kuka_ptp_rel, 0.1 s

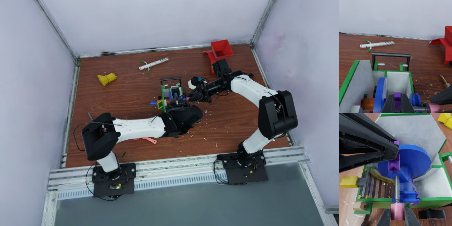R joints 15 90 60 -37 -56 -61, 277 -82 155, -1 86 -51, 100 0 -3, 14. L joints -72 96 61 -10 -66 -45, 263 -12 191, 96 0 -29, 2 -100 7, 6. Camera -199 45 936, 46 -2 -89, -9 -100 -2

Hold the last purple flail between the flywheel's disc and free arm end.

R: PTP_REL {A1 -0.04, A2 -0.05, A3 0.00, A4 -0.30, A5 -0.02, A6 0.05}
R: GRIP(0.0)
L: PTP_REL {A1 -0.31, A2 -0.34, A3 0.68, A4 -1.56, A5 -0.12, A6 -0.50}
L: GRIP(0.0)
